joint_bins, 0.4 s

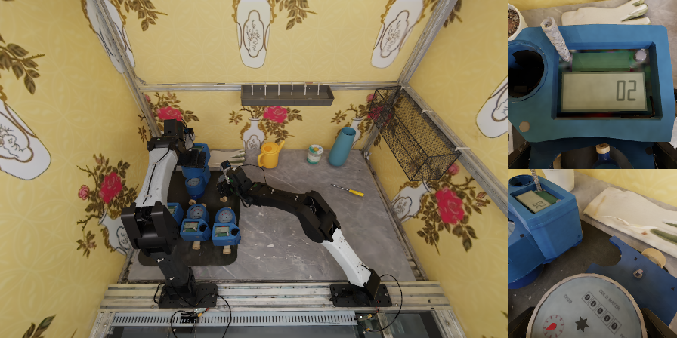R joints 51 141 114 -5 9 11, 445 200 103, 65 54 -53, 61 -79 -7, 78. L joints 4 101 104 -62 5 9, 439 321 251, 52 -5 -86, -10 -99 -1, 86. Camera -138 65 883, 65 1 -76, 0 -100 -1

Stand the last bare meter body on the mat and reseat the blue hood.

128 127 127 129 128 128 177 128 128 128 128 128 128 204
